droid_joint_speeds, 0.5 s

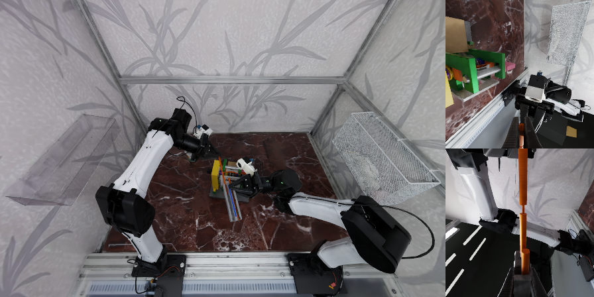R joints 36 89 36 72 -62 101, 200 25 287, -16 97 16, 9 18 -98, 16. L joints -14 103 107 -75 59 -21, 325 75 309, -6 -87 -49, -3 -49 87, 5. Camera -51 61 800, 64 -1 -77, -1 -100 0

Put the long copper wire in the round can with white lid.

[0.00, 0.00, 0.00, 0.01, 0.02, 0.00, 1.00, 0.07, 0.32, 0.49, -0.29, 0.01, 0.16, 1.00]
